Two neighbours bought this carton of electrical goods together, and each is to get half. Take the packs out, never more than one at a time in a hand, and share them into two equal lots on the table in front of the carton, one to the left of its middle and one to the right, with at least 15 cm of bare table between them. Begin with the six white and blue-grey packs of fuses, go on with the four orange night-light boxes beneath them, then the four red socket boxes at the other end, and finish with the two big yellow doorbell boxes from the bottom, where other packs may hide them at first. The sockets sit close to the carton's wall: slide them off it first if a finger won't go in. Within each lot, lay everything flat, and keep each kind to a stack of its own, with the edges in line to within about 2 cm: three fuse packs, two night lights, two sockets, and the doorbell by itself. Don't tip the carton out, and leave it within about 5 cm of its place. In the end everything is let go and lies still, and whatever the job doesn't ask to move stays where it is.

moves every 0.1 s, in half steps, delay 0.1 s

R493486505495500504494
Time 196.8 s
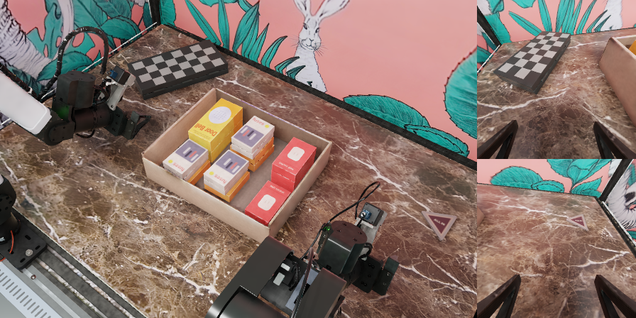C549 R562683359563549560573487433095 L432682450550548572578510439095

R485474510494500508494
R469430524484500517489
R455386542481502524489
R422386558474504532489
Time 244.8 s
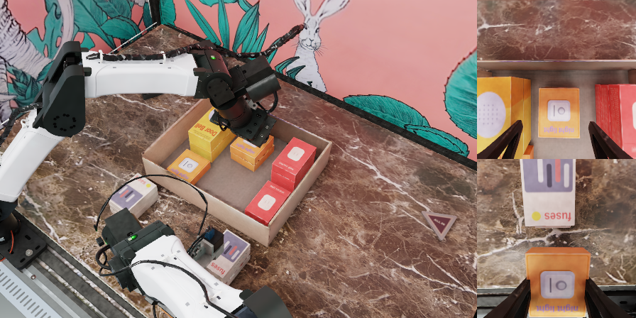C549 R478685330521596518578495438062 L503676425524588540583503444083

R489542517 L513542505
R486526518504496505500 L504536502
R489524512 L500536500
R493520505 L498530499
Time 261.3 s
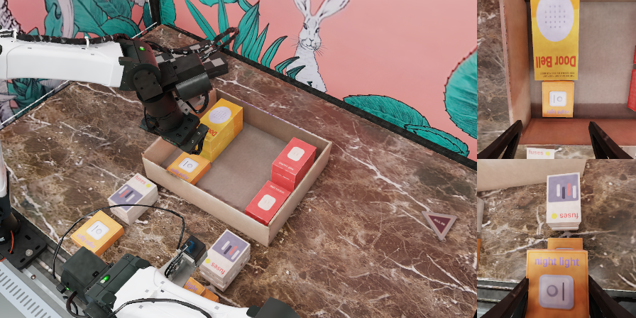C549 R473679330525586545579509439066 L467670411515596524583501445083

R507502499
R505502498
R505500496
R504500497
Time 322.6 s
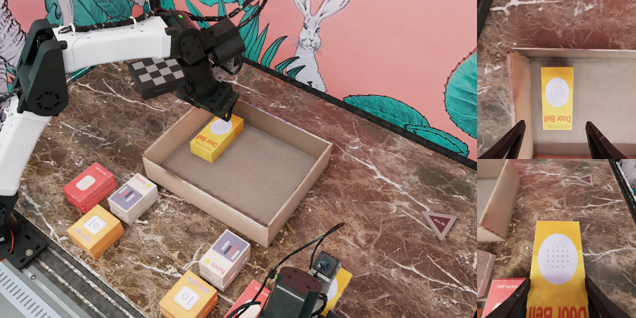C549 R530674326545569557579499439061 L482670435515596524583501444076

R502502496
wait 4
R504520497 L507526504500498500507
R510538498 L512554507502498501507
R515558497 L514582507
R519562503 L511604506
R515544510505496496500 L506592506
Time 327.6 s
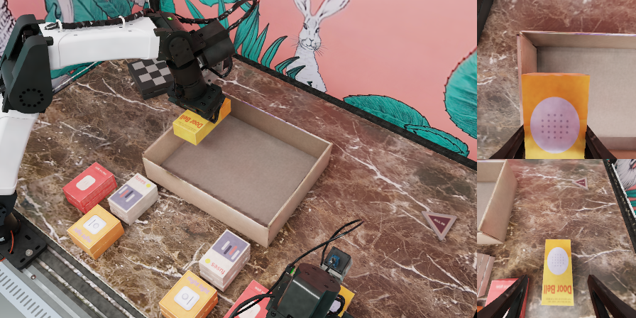C549 R533670325545570555579499438078 L472669431512597522584502446061

R505480503 L340462456506508492500
R506480506 L353470461509508487500
R504486505 L358472461509510487500
R504492502 L356474460509510487500
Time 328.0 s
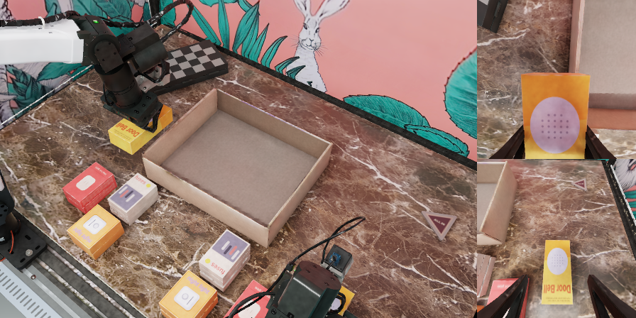C549 R534668325545570555578498438078 L441666420510597521584503446061

R502496501 L355478457508512489500
L353486454506514492500
L346494448505516496500
L360526448503516499500
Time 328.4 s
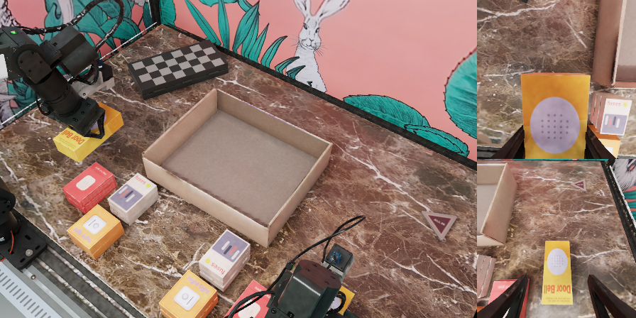C549 R534668325546570555578499438078 L415663413516596524585500447060

L376554448499518502500
L432566462499520502500
L477560479500522500500
L510532498504522497500
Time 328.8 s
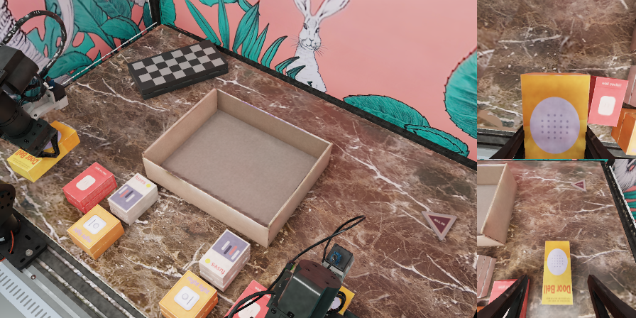C549 R534668325546570555578499438078 L394671406513596524585501448060

L516508513508516493500
L517492518511510492500
L516492517511508492500
L513492514508508493500
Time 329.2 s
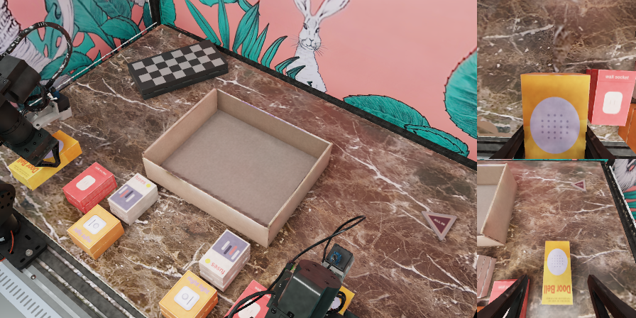C549 R534668325546570555578499438078 L394675405515597522582500443061

L511494513507506495500
L510494510507506495500
L508496506505502496500
L505498503
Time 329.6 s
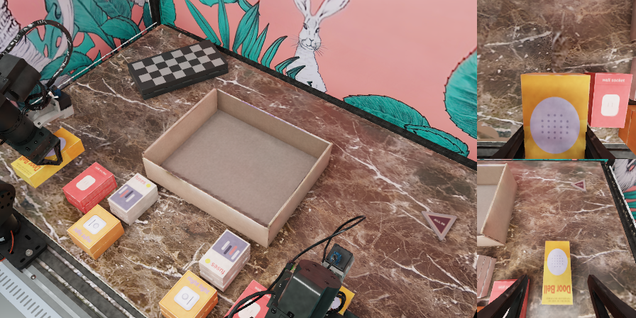C549 R534668325546570555578499438078 L396674406517596524581500441061

hold
hold
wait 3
L501524503
L503548506
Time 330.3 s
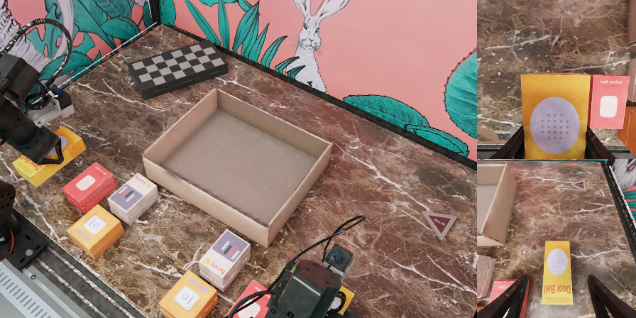C549 R534668325546570555578499438078 L396674406518595525580500441061

L504568509
L509570514
L510550519
L509530521508500498500
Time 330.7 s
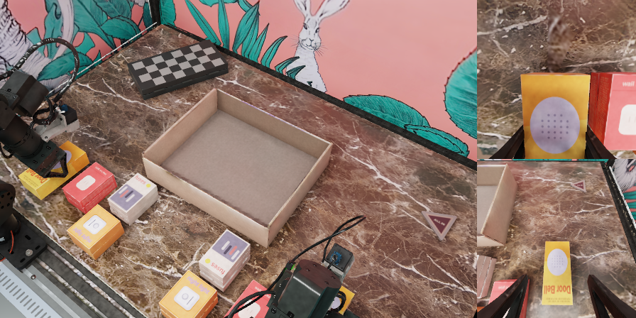C549 R534668325546569556578499438078 L396686405517596521580499441061

L509514521508500498500
L508514515505500498500
L504512509
L503508504
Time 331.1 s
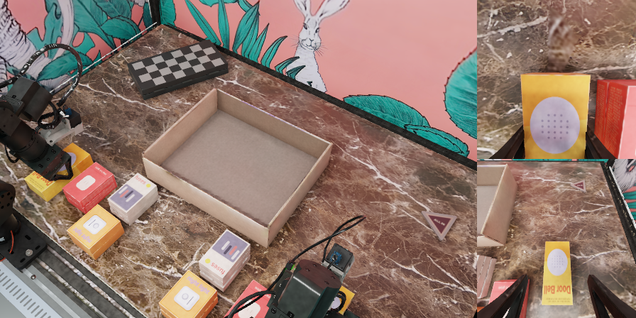C549 R534668325546569556578499438078 L397689407518595524580500441061

L503502504
hold
hold
hold
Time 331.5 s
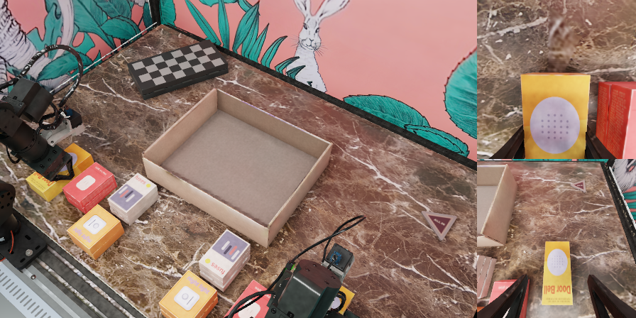C549 R534668325546569556578499438078 L397690408518595525580500440061

hold
hold
hold
L497500501502498501517
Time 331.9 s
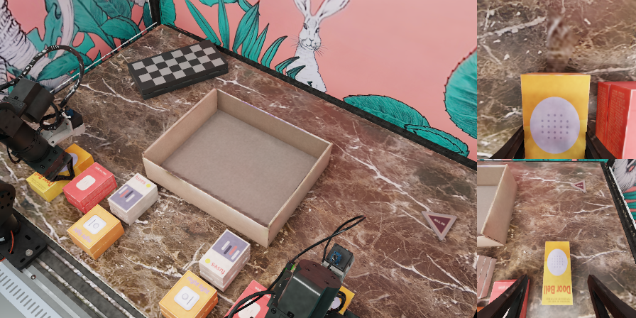C549 R534668325546569556578499438078 L397690408518595524580500440061

L497498501502498501517
L497500501502498501512
L496502498
L495502497
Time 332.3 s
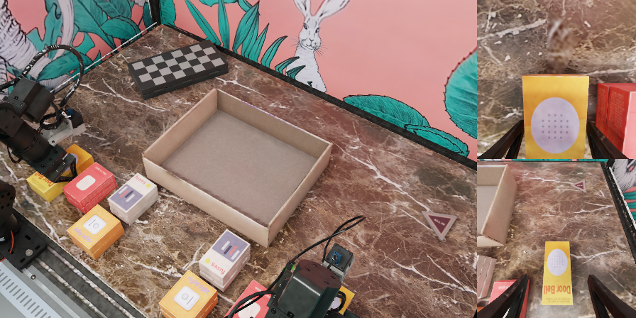C549 R534668325546569556578499438078 L397690408519595525580500441077

L497502496
L497502496
L497502496
L497484496
L497464496
L497414496
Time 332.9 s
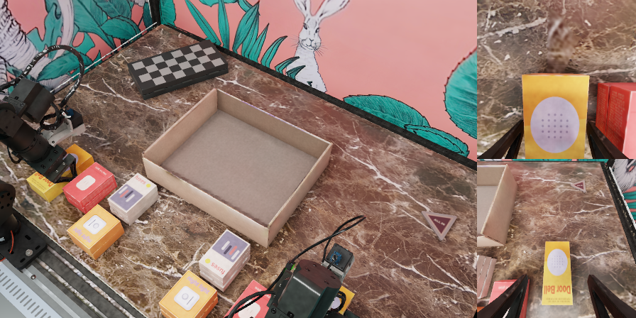C549 R534668325546569556578499438078 L397690407518595524581500441077

L501366503
L501366503
L494398490
L489454478488500505500
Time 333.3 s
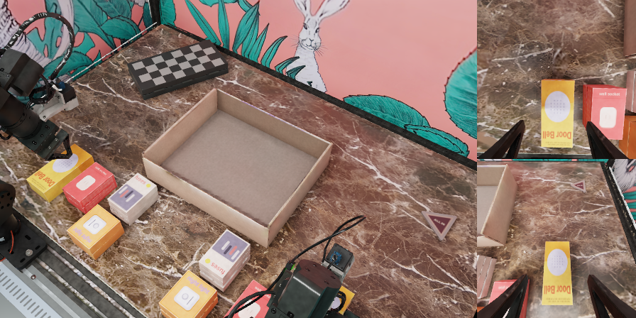C549 R534668325546569556578499438078 L398671410520594529581501441077

L489482478488500505500
L493492487491500504500
L498490495
L500488500
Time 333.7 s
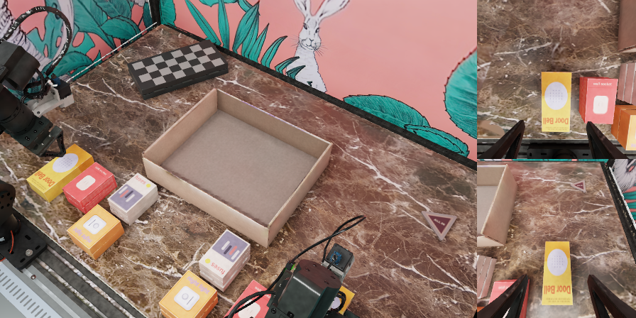C549 R534668325546569556578499438078 L397669407518595524581500441077

L501486503
L503486504
L501492503
hold
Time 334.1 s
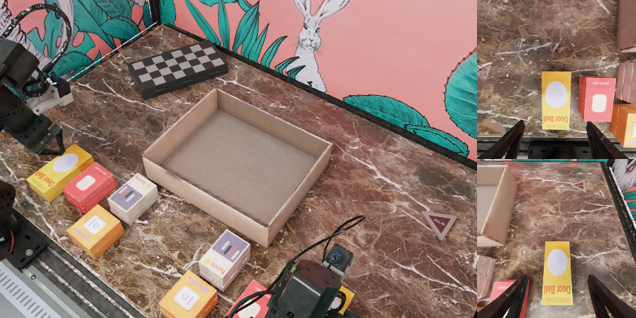C549 R534668325546569556578499438078 L397667408518595524581500441077

hold
hold
hold
hold
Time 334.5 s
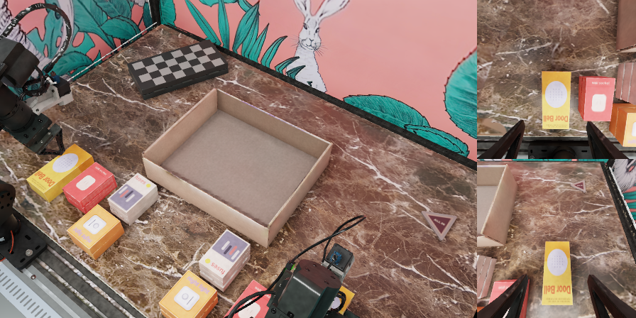C549 R534668325546569556578499438078 L397667407518595524581500441077

hold
hold
hold
hold
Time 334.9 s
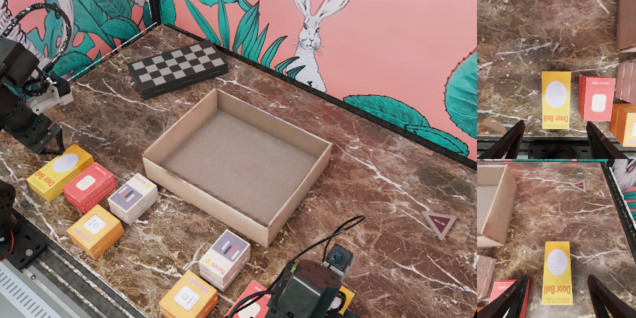C549 R534668325546569556578499438077 L397667407518595524581500441077

hold
hold
hold
hold
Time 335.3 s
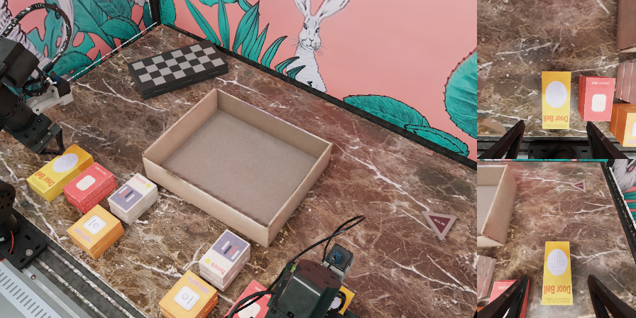C549 R534668325546569556578499438077 L397667407518595524581500441077

done
